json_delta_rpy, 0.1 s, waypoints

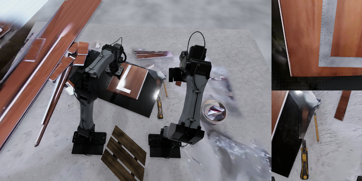R 271 -267 308, 44 2 -90, 2 -100 -1, 92. L 383 98 121, -1 0 -100, -29 -96 0, 56. Camera -168 -41 943, 48 0 -88, 3 -100 2

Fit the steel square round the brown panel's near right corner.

{"left": {"position": {"x": 9.2, "y": -10.1, "z": -5.4}, "rotation": {"roll": 0.0, "pitch": -0.1, "yaw": -0.8}}}
